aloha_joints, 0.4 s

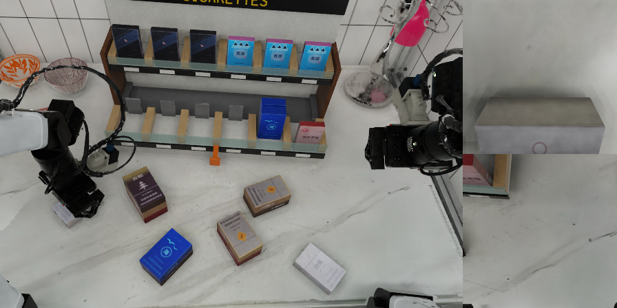R joints -8 63 66 -62 -4 -7, 264 -330 221, 50 -1 -87, -1 -100 0, 84. L joints -5 100 57 -46 0 40, 290 275 23, 1 0 -100, -71 -70 0, 83. Camera -120 3 742, 59 -7 -80, -5 -100 5
[-0.092, 1.743, 1.002, -0.804, 0.006, 0.698, 0.90, -0.134, 1.100, 1.148, -1.091, -0.062, -0.114, 0.91]

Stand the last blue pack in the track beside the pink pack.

[-0.155, 1.670, 1.097, -1.068, -0.014, 0.567, 0.91, -0.134, 1.100, 1.148, -1.091, -0.062, -0.114, 0.91]
